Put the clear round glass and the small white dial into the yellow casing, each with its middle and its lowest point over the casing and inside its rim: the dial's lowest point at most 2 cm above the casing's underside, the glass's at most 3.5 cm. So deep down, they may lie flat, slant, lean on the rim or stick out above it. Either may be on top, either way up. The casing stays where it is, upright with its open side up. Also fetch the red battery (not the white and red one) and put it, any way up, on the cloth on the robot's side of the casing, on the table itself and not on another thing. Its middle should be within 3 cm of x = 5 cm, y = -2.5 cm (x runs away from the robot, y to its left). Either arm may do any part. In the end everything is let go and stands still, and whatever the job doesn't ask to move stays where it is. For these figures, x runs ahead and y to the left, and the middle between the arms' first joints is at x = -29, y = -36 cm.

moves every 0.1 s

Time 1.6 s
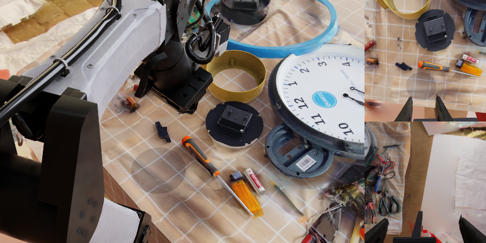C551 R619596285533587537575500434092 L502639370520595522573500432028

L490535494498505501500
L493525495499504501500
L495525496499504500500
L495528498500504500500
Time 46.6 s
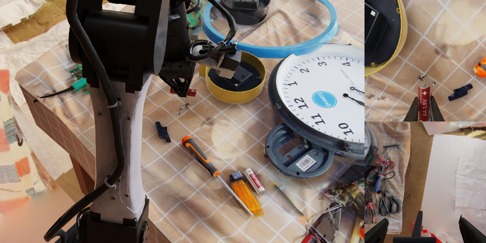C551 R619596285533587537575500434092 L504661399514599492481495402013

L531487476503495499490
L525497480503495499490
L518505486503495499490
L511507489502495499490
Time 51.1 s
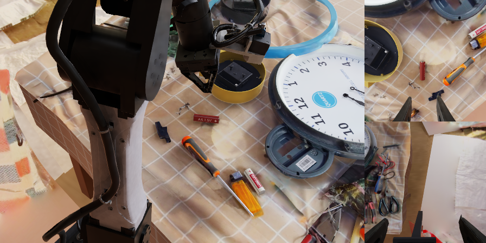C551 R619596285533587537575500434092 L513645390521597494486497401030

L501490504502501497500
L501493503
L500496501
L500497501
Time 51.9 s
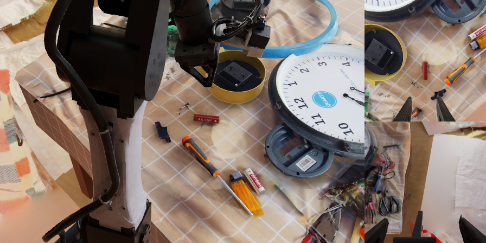C551 R619596285533587537575500434092 L513643391524597495485499401030

hold
hold
hold
hold
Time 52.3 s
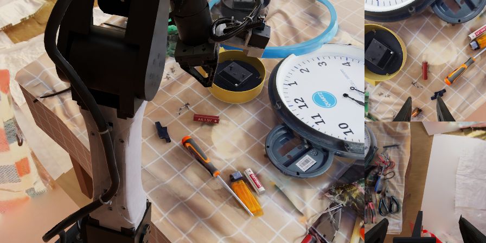C551 R619596285533587537575500434092 L513643391524597495485499401030

hold
hold
hold
hold
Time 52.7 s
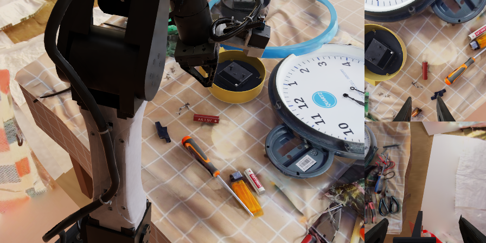C551 R619596285533587537575500434092 L513643391524597495485499401030

hold
hold
hold
hold
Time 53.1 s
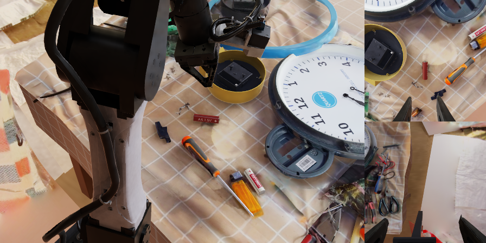C551 R619596285533587537575500434092 L513643391524597495485499401030

done
